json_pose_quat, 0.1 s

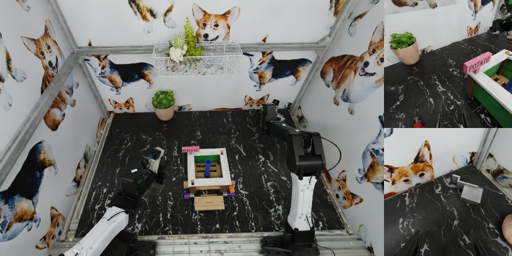R 592 -369 90, 72 -40 -57, -49 -87 -2, 62. L 297 172 188, 84 -47 -27, -50 -86 -7, 24. Camera -130 61 891, 64 -1 -76, -3 -100 -1
{"right": {"position": [0.592, -0.369, 0.090], "rotation": [0.111, 0.855, -0.227, 0.453], "gripper": 0.062}, "left": {"position": [0.297, 0.172, 0.188], "rotation": [0.129, 0.762, -0.228, 0.592], "gripper": 0.024}}

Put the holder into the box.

{"right": {"position": [0.600, -0.404, 0.059], "rotation": [0.157, 0.839, -0.298, 0.427], "gripper": 0.063}}
